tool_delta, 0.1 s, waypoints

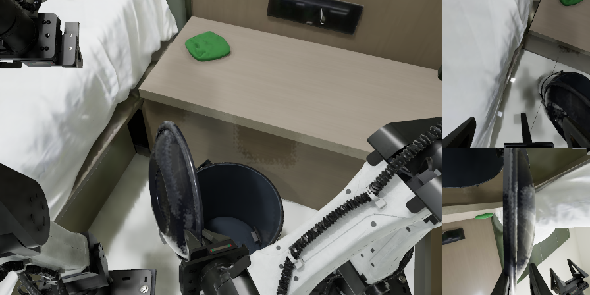R -43 572 248, -41 39 83, -91 -23 -35, 21. L -276 384 461, -1 89 47, 100 0 1, 94. Camera 702, 0 80 60, 100 0 0

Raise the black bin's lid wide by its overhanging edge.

R509496496500506480479
